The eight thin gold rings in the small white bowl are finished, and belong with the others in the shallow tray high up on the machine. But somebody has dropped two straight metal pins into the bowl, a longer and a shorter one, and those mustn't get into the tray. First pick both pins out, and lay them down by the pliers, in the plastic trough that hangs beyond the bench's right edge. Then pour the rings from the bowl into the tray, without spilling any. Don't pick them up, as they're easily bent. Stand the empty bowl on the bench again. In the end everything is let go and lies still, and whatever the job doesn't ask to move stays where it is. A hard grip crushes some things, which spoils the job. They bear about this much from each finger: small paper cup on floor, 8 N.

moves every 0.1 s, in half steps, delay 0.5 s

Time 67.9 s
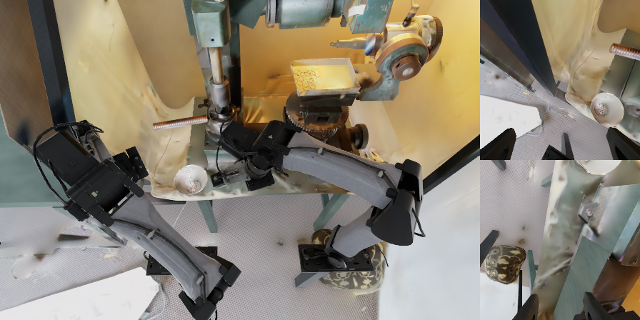C558 R503657333488594531468467589045 L427623320466572561588501548092

R399490512517478519500
R401494512515480519500
R397494514515478519500
R387500513515478519500
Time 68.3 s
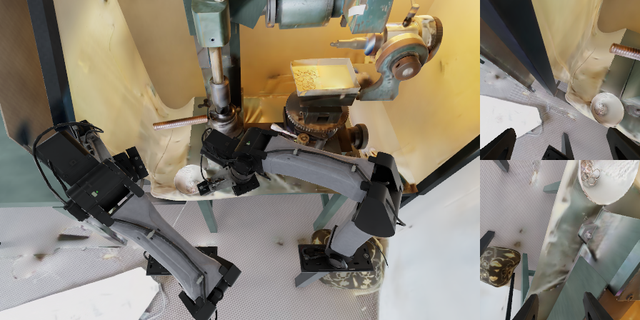C558 R493663332487595530459467585045 L427623320466572561588501548092

R401498510515480519500
R415498515512484521500
R424492520512486521500
R428492522512488521500
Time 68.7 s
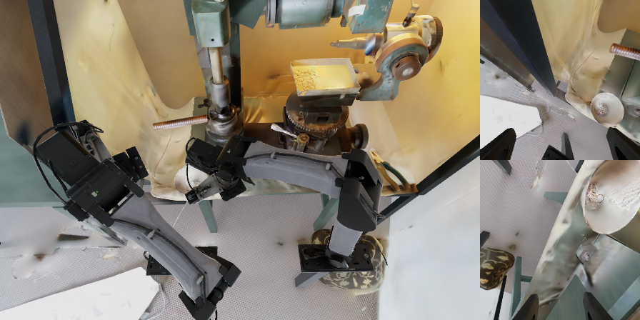C558 R483669331486595529451468581045 L427623320466572561588501548092

R430494521512490521500
R434488519512490521500
R438484517510492523500
R441484515510492521500
